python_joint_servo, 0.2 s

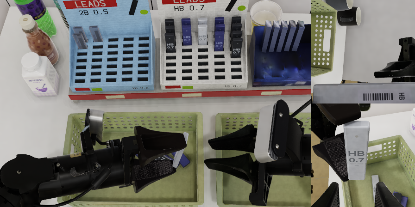R joints 26 73 -58 71 56 -84, 213 -12 285, 9 93 -36, 99 -13 -10, 25. L joints -26 58 -41 -84 45 6, 208 56 280, 33 -91 -24, 10 -22 97, 87. Camera -3 -3 879, 44 14 -89, 10 -99 -10
right.servo_j([0.450, 1.272, -1.011, 1.240, 0.975, -1.473])
right.gripper.move(0.025)
left.servo_j([-0.453, 1.009, -0.710, -1.460, 0.789, 0.109])
left.gripper.move(0.087)

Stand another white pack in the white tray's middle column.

right.servo_j([0.497, 1.313, -1.041, 1.263, 0.943, -1.466])
right.gripper.move(0.035)
left.gripper.move(0.077)
